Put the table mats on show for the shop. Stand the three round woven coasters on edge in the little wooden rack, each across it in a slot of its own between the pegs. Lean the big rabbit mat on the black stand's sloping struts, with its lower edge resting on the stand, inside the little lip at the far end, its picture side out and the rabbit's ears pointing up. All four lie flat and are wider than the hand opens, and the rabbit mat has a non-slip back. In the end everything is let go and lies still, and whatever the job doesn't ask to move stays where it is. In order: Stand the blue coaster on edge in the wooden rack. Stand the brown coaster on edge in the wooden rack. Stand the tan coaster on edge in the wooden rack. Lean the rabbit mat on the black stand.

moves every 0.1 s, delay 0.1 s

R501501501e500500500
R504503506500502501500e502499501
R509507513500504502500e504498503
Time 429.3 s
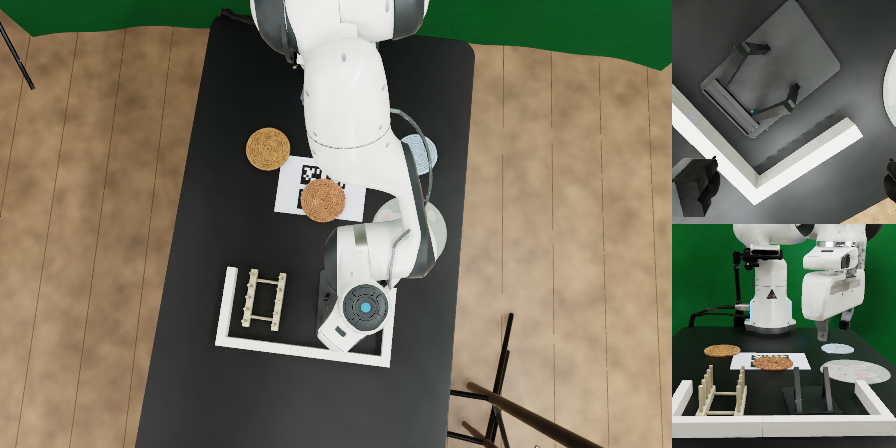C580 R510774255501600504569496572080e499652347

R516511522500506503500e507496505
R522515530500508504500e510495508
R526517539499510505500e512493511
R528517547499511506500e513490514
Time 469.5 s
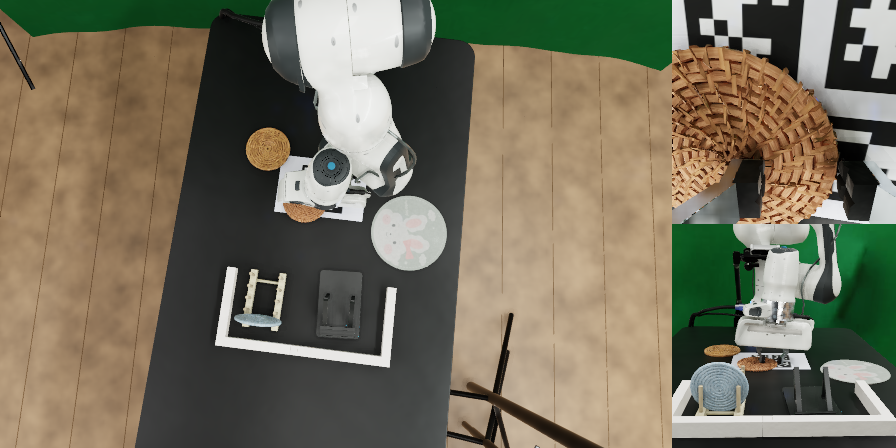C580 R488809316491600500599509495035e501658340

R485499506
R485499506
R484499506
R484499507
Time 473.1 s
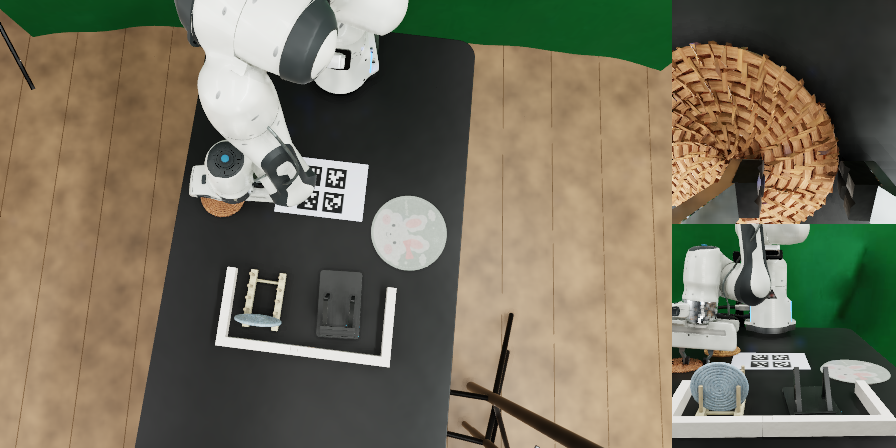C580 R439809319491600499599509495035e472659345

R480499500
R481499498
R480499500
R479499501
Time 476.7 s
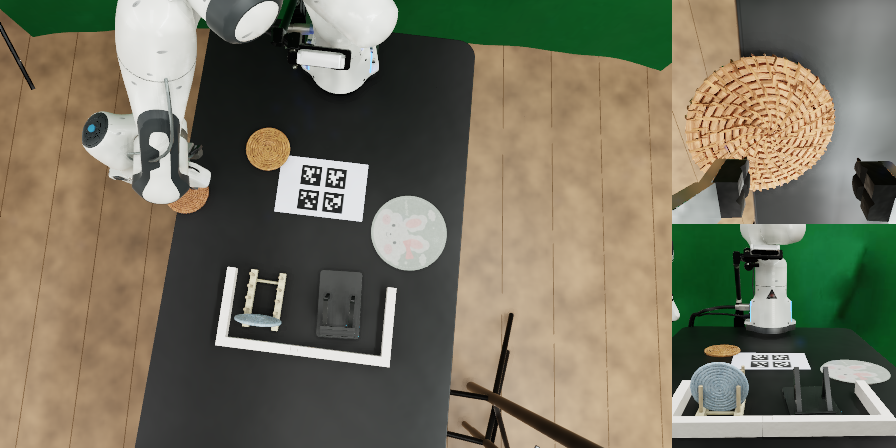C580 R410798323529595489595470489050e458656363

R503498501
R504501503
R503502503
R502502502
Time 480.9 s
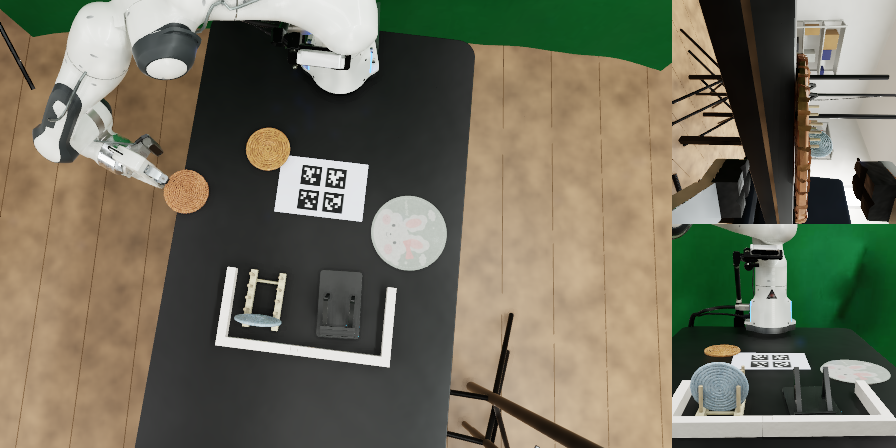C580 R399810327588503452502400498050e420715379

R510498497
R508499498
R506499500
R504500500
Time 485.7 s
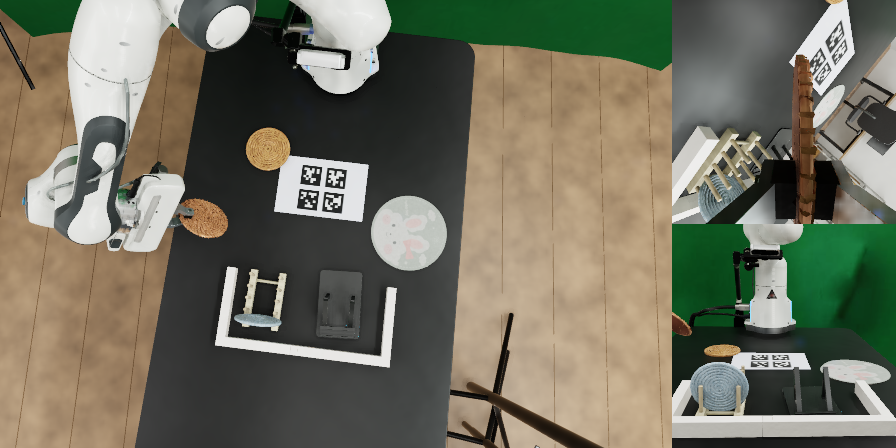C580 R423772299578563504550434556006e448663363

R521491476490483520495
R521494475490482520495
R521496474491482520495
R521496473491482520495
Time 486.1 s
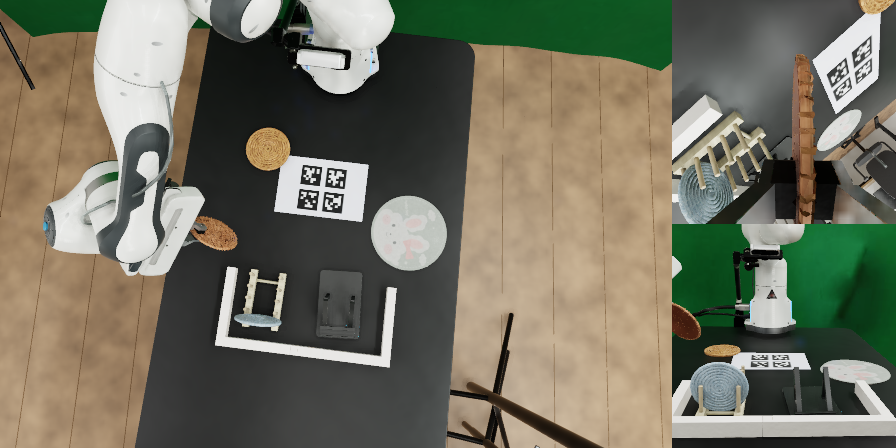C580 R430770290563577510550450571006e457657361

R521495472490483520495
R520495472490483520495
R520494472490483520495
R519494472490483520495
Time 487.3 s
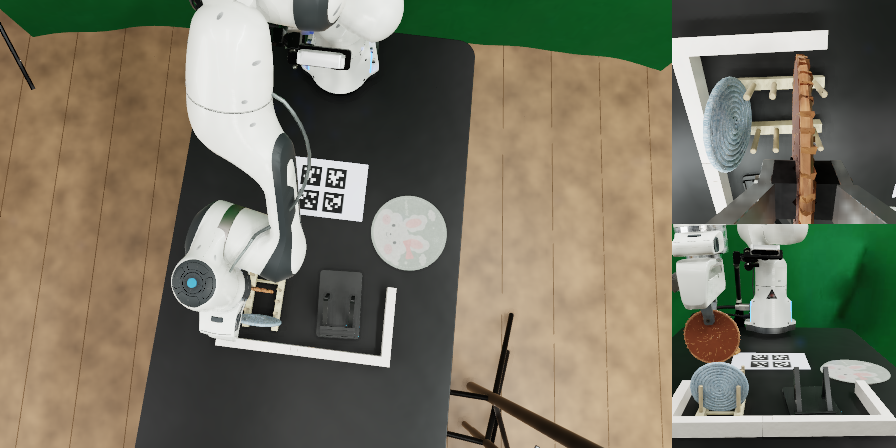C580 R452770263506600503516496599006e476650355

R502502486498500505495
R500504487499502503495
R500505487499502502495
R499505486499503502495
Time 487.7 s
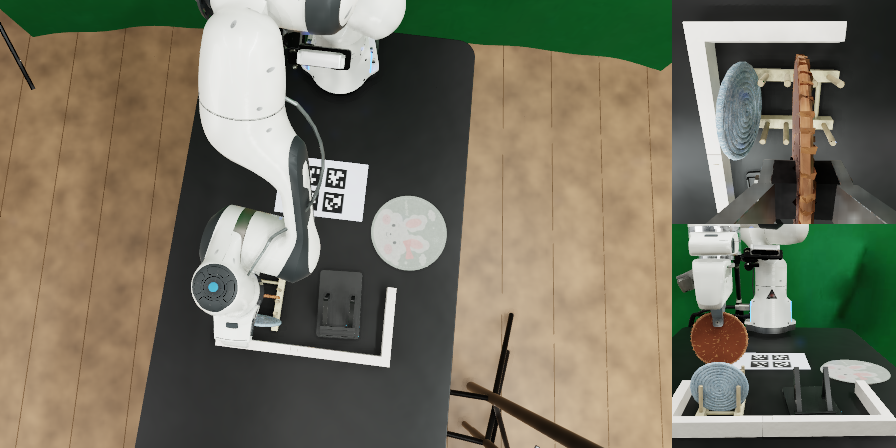C580 R455770260502600501512499599006e478651354

R496506487499503502495
R496507486499503501495
R496507485499503501495
R497507484500503501495
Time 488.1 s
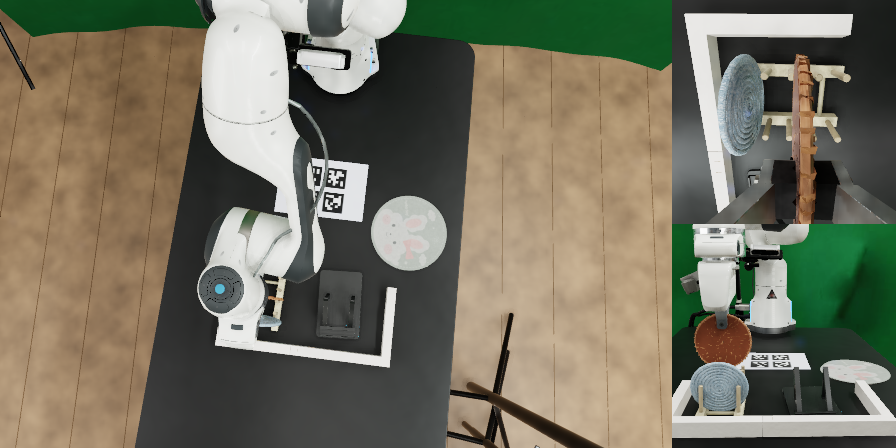C580 R457771259501600500512499599006e479651353

R496506484500503501495
R494504485500504501495
R493503487500504501495
R492502488500504501495
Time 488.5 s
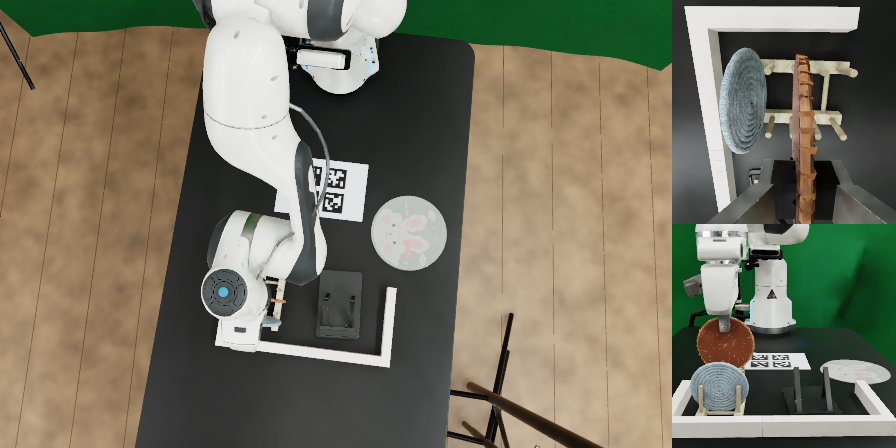C580 R458772258501600500512499599006e478652352

R492502489500503501495
R493502489500503501495
R494502491
R496503493
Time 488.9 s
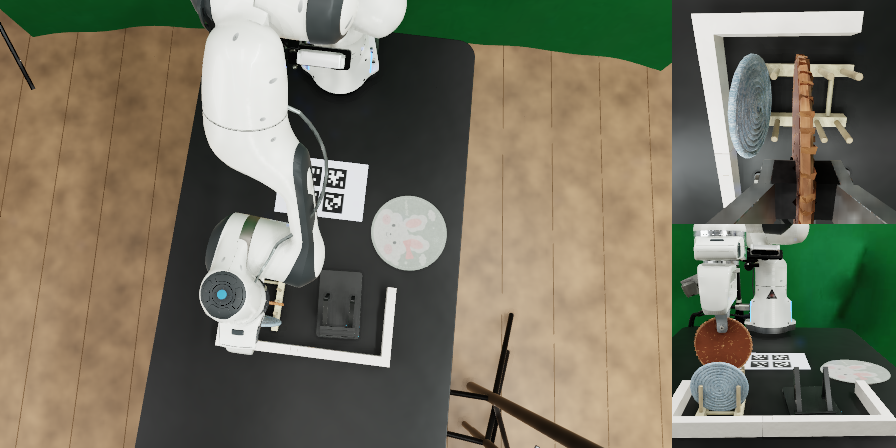C580 R457772256500600500514500599006e478653351

R498502497
hold
R501499501
R501497502
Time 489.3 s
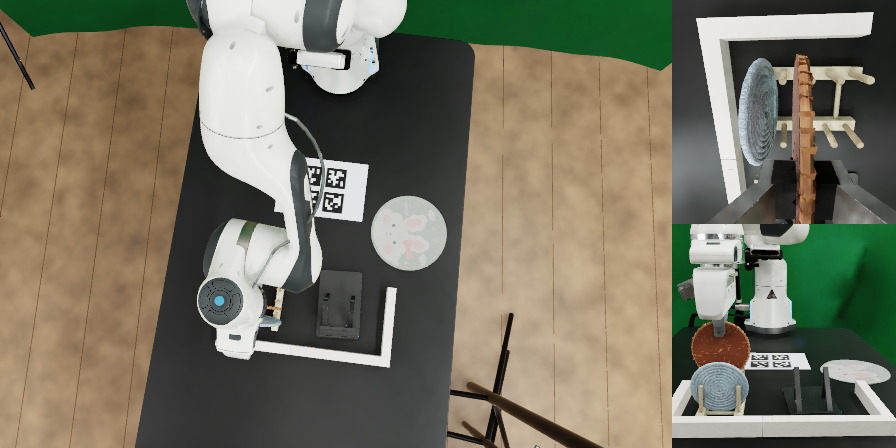C580 R456773255500600500515500599006e477654349

R501497502
R500498502
R500498502
R500498502
R500498502
R500498502
R500501502
R500505502
R500513502
R500521502
R501528500501500500495
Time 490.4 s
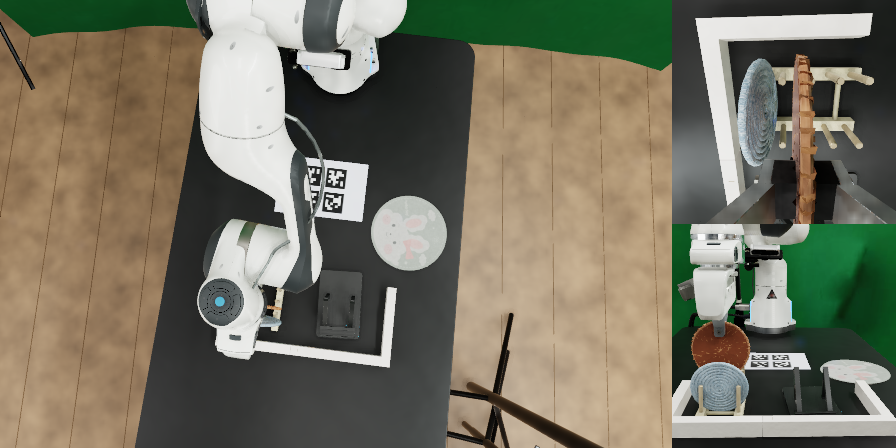C580 R456774255500600501514499599006e477654349

R501531498
R501531496501500499495
R501526494
R500521492
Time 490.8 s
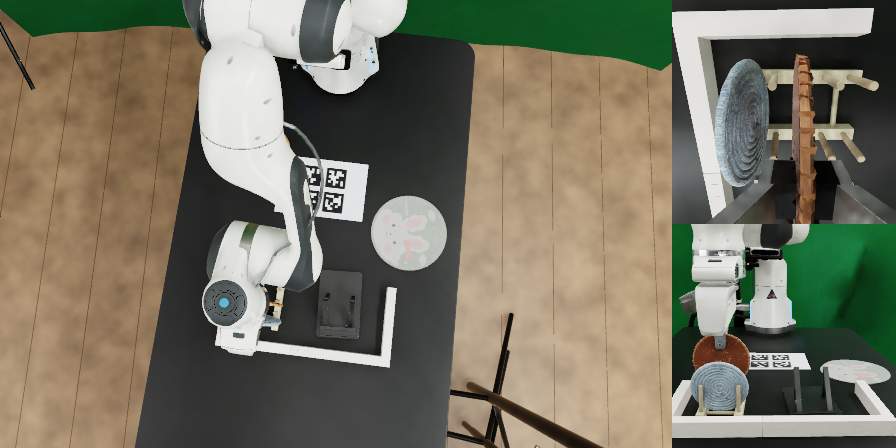C580 R456780256500600504514496599006e476657347

R499518491500501500495
R499516491
R499516491501500500495
R499516491
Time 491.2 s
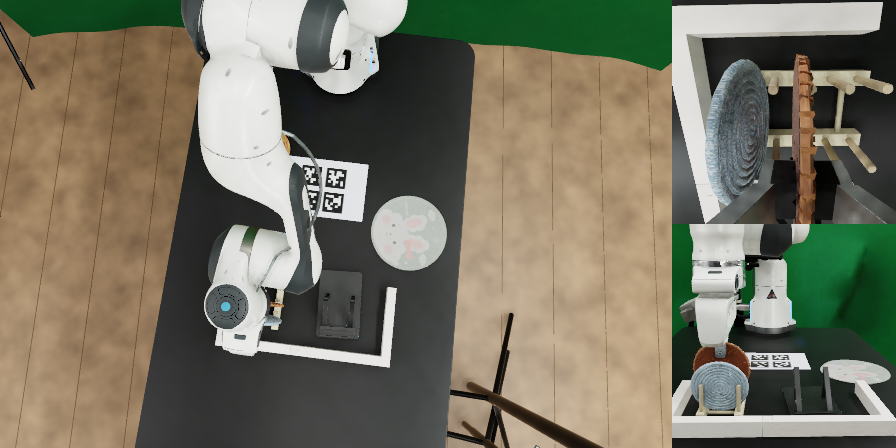C580 R456783256500600505515495599006e475659344

R499516492501500499495
R499514493
R499511494
R499508495
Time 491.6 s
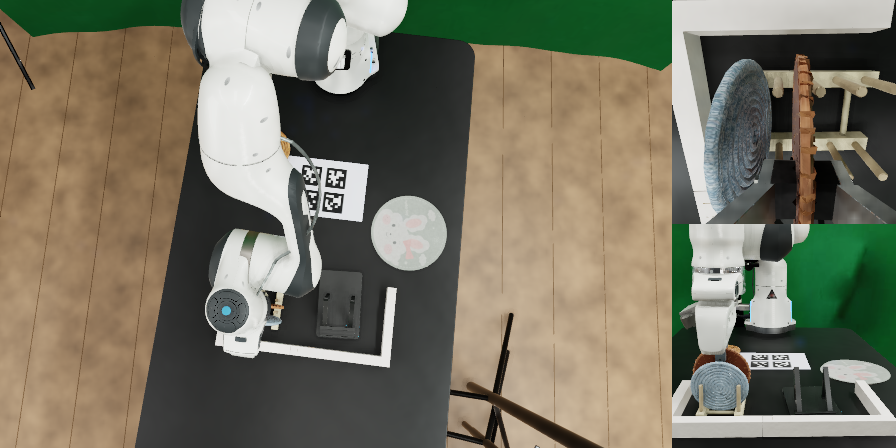C580 R456786255500600506514494599006e474660343

R500507495
R500506496
R500506496
R500505497
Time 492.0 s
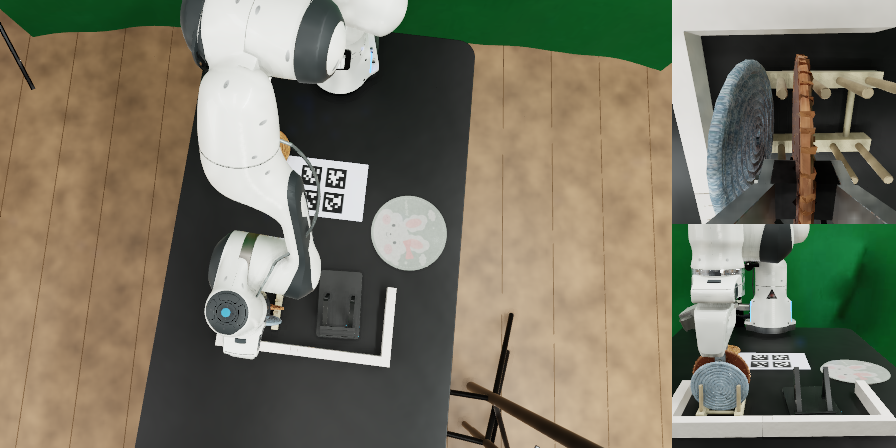C580 R456787254501600506514494599006e474661342

R500504498
hold
hold
hold
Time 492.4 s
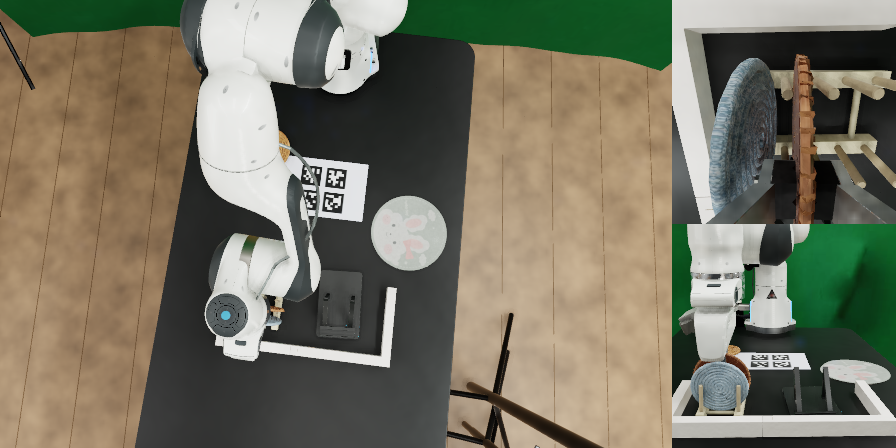C580 R456788254501600506514494599006e474662341

hold
R500500501500500500514
R500500501500500500507
hold
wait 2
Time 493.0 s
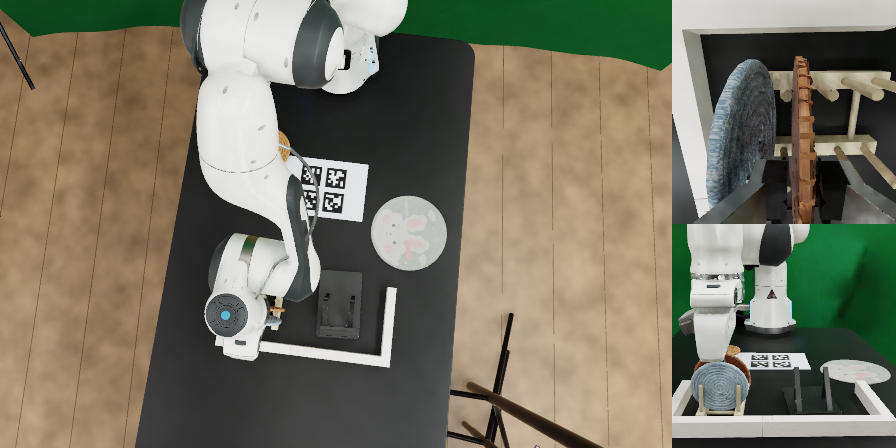C580 R456788254501600506515494599013e474662341

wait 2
R500495500
R500491500
R500480499
R500468499
R501452500
R503439502
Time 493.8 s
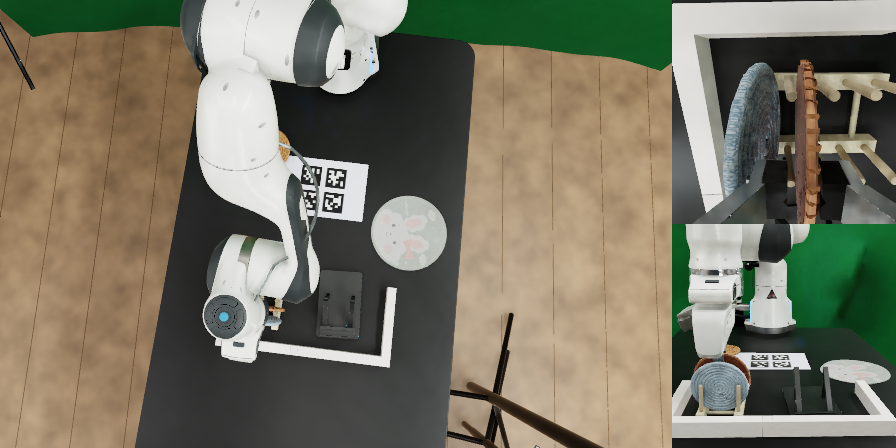C580 R455785253500600506515494599013e474661342

R504431504
R505429505
R505442506
R504456507500500497500
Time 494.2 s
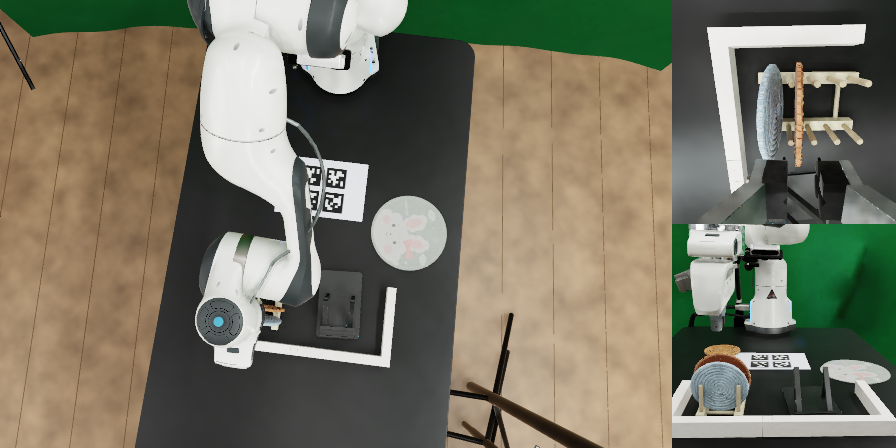C580 R455767252498600506515494599013e478655348

R503475506500500496500
R503489506500499496500
R503497505500499495500
R503498505500499495500
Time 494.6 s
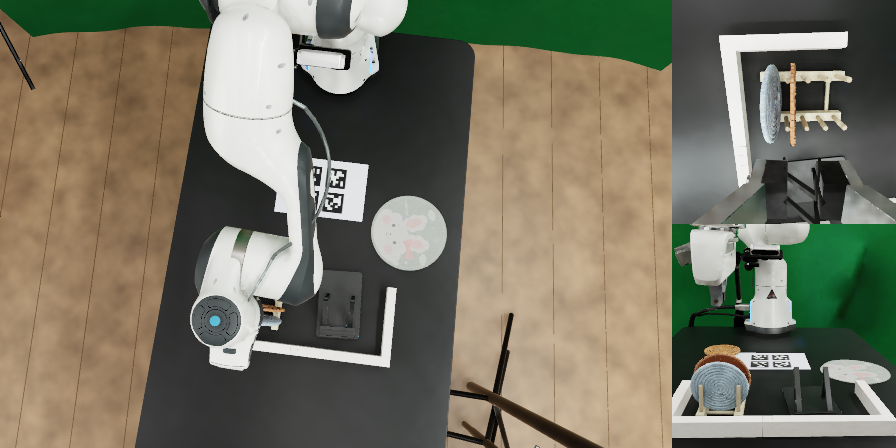C580 R455759252497600506516494599013e480651352

R503498504500499495500
R503498504500499495500
R502498503500499497500
R501498503
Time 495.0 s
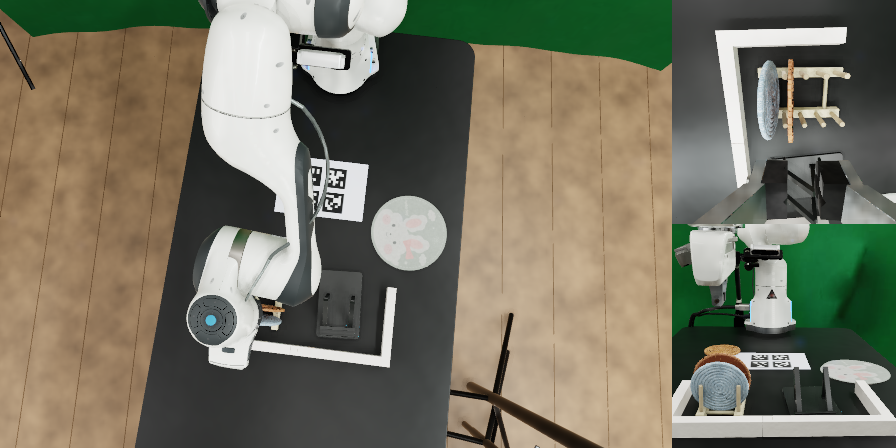C580 R456759253500600507515493599013e480651352

R501498502
R502499502
R502499502
R501499502
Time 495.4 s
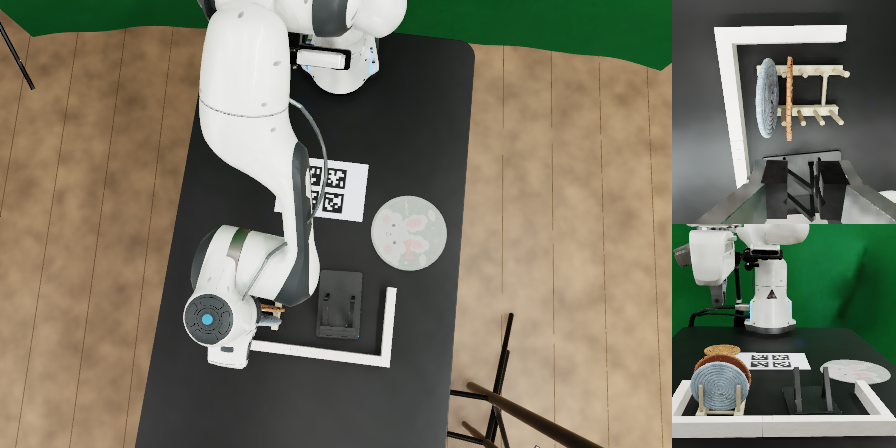C580 R456759253501600507515493599013e480651353

R500499502
R500498502
R500498501
hold
hold
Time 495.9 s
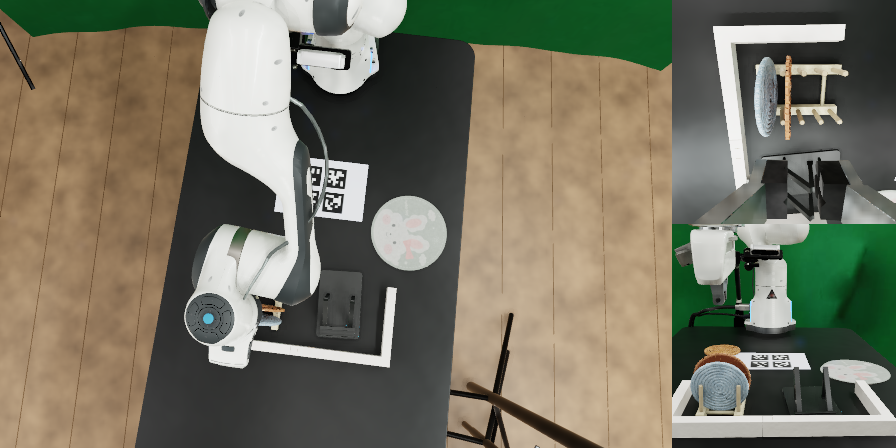C580 R456759253501600507514493599013e480651353

hold
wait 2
R501504502500502499500e501500500
R504513510501508499500e503499500
R509526523502516498500e507498501
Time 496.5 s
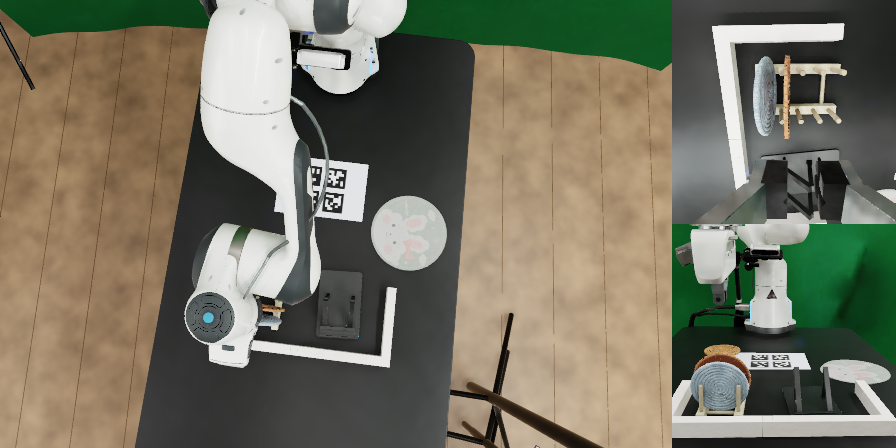C580 R456759254502600507515493599013e480650353

R513539538503526498500e512496502
R516549553504535498500e517493503
R517554568505544500500e521491506
R515553582506551502500e523489510
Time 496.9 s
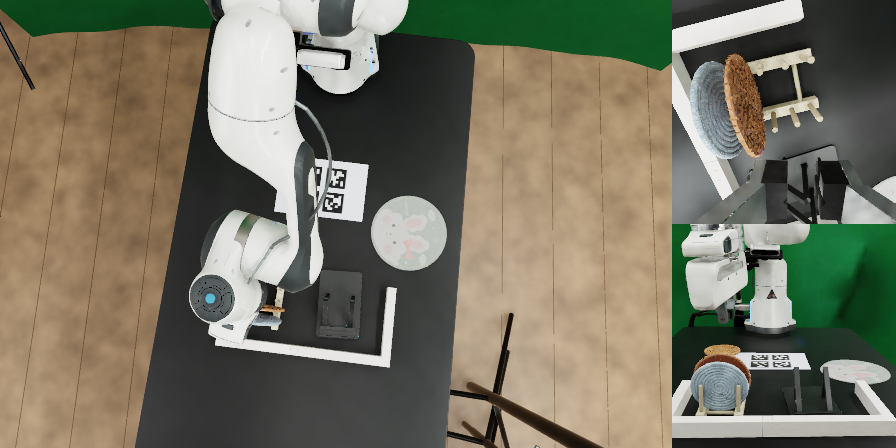C580 R460771265509599510540487591013e482650353

R512549595507557504500e524487514
R509543604507561505500e523486517
R506535610507563508500e521485520
R504526612507562510500e519485522
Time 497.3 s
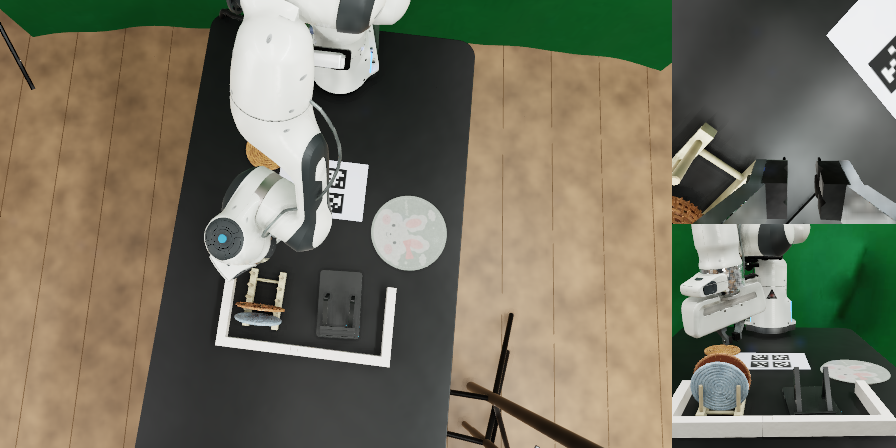C580 R463788293514598512584482551013e488648355

R504518609507559511500e516486523
R505511601507553511500e513487523
R505505587506546510500e510488521
R505500568504537509500e507490519
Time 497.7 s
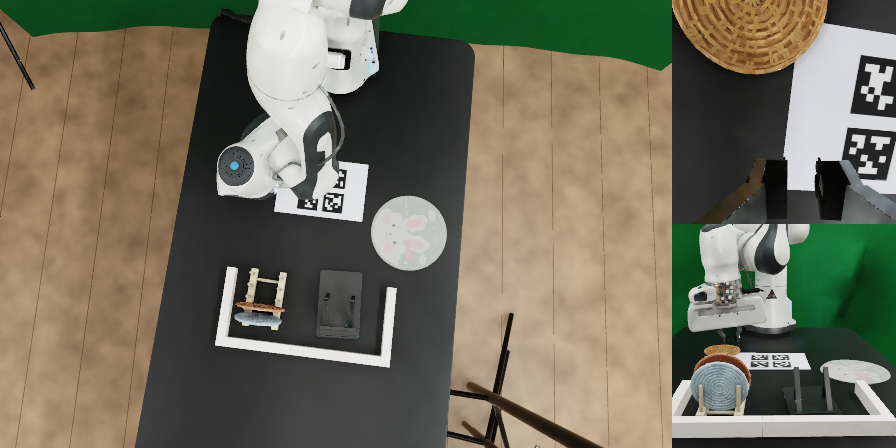C580 R463796323512598514599488499013e492645358

R504497543501525507500e504492516
R502495519499514505500e502494512
R500495502498507503500
R498495494497504502500
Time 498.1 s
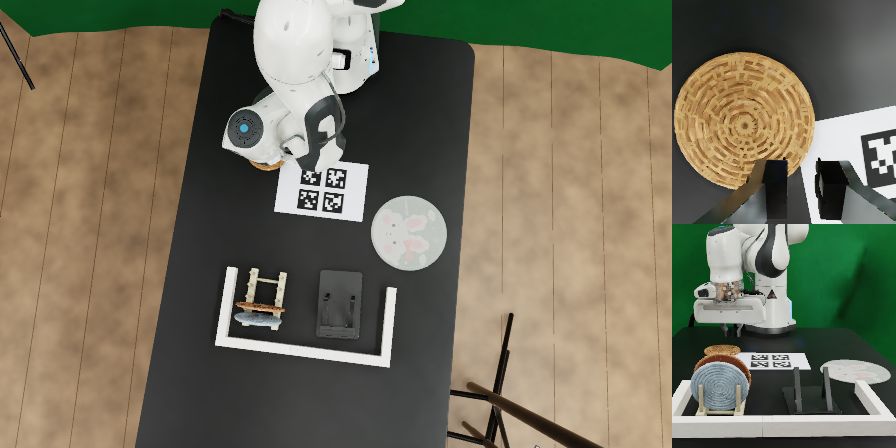C580 R465797343510598517594496468013e493643362

R498495492497502502500
R498496492498501502500
R498496492498501502500
R498496493
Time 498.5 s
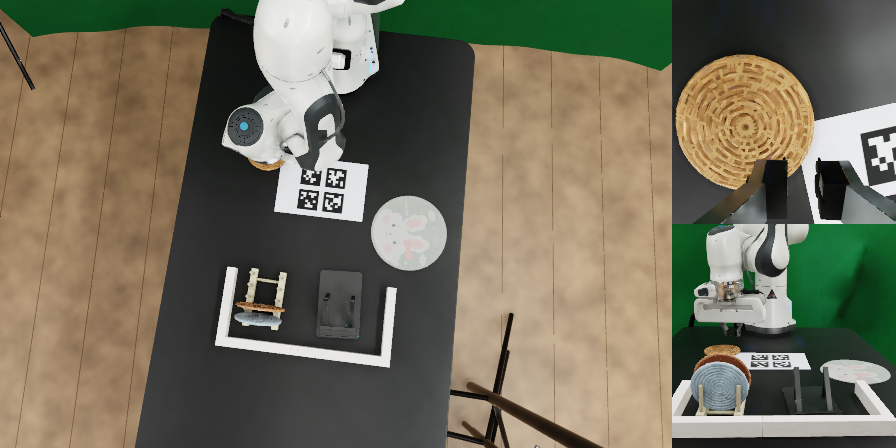C580 R465797343510598516594496466013e493643362

R499497495
R499499497
hold
hold
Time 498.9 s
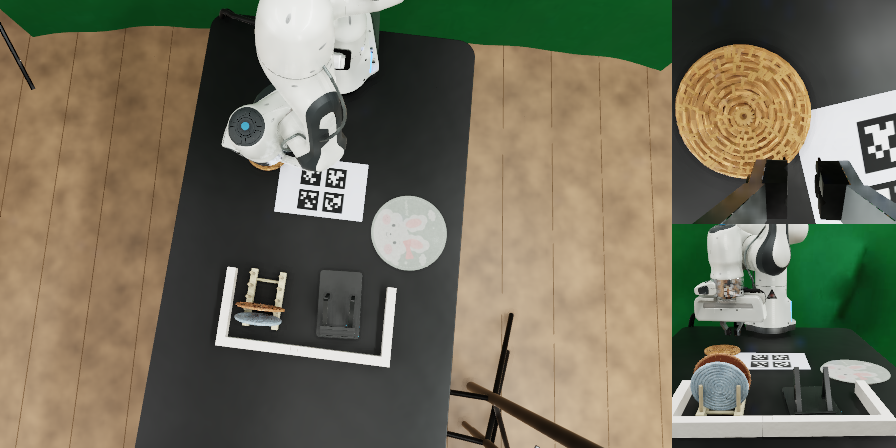C580 R464796341509599514593496465013e494642363

hold
hold
hold
hold
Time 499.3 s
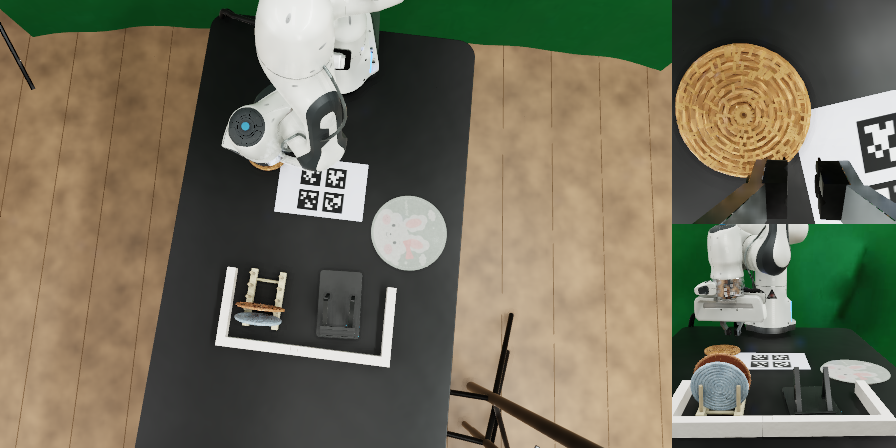C580 R464796341509599514594496465013e494642363

R499501501
R499501501
R499501502
R501508506502500503522
R504515510503500505522
R506522514505500507511
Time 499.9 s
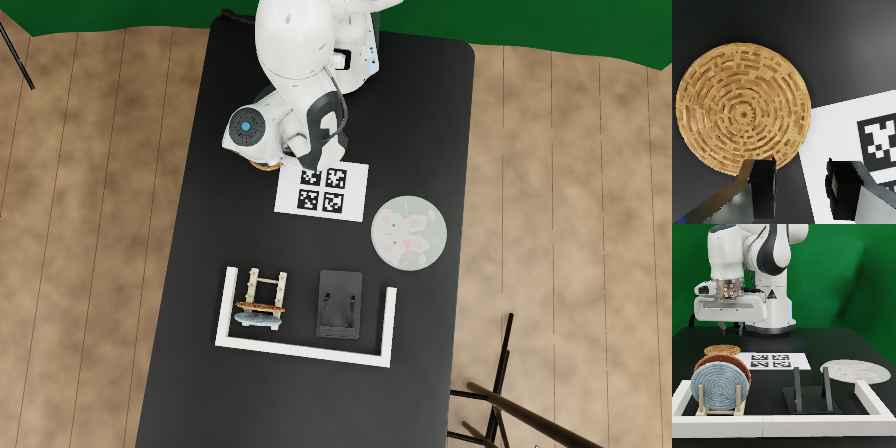C580 R465796341508599514594497465028e494643362

R506527516506499508500
R504527515507499507500
R501525514507499506500
R499520509505499504500
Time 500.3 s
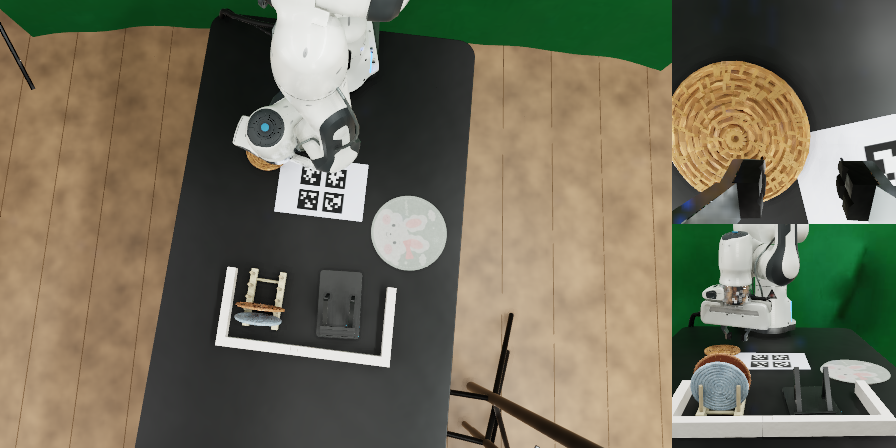C580 R467801345501598517593505464034e495646355

R498517504503499502500
R498516500
R498515500e494517478
R497513500e497514481
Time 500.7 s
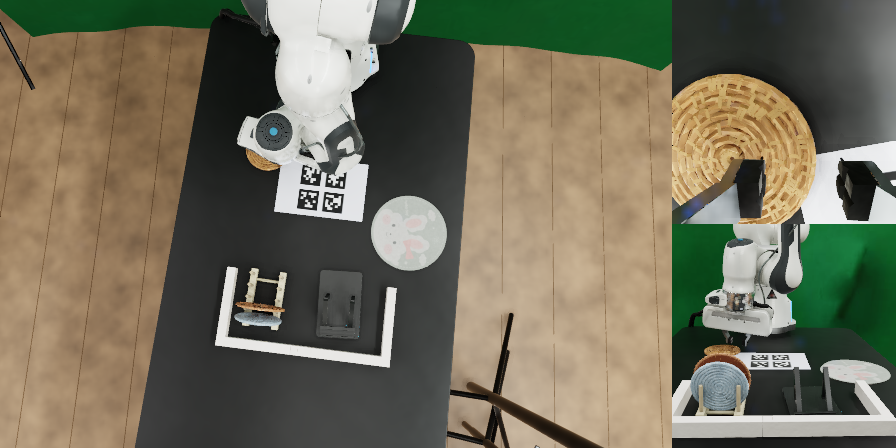C580 R467804346499598520593508465034e495650349

R498513500
R499513500
R500513500
R500512501
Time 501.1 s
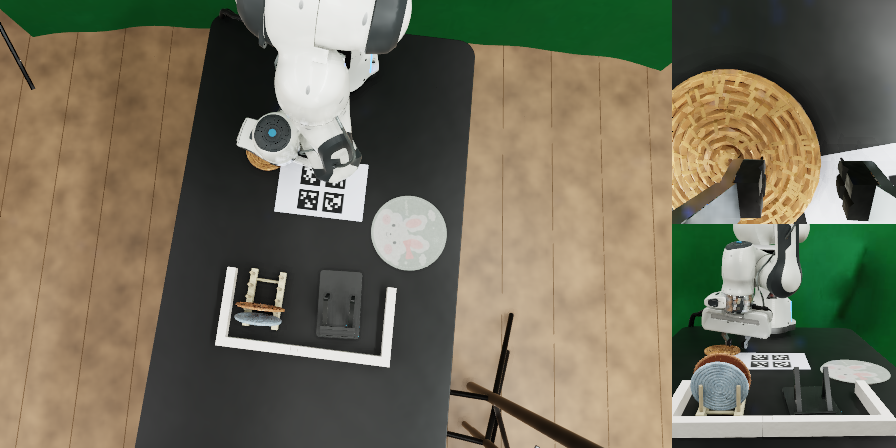C580 R467806346499598520593508465034e494652347

R500510501
R500509501
R500508501
R501507502
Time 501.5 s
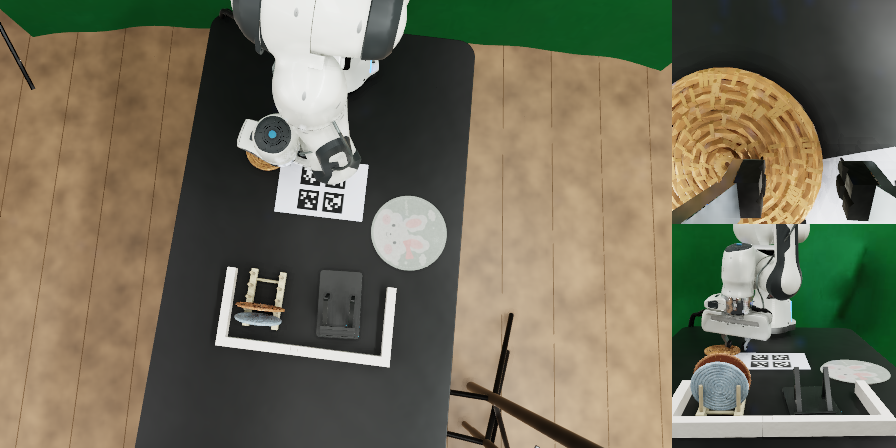C580 R467807346499598520593508465034e493653345

R501507502
R500506502
R499505501
R499503500
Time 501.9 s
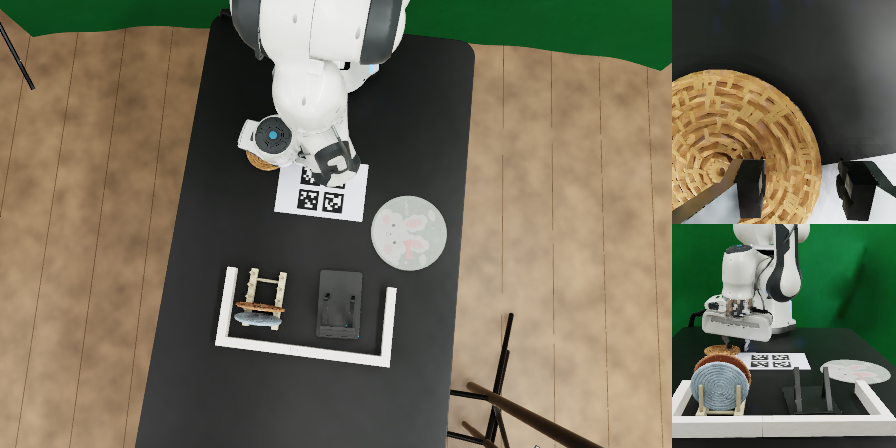C580 R467808346499598520593508465034e492654344

R499502500
R499502500
R499502500
R499502500
R499502500
R499502500
R499502500
R499502500
R499502500
R499502500
R498501501
R496501502
R492500503
R487499505
R483499507
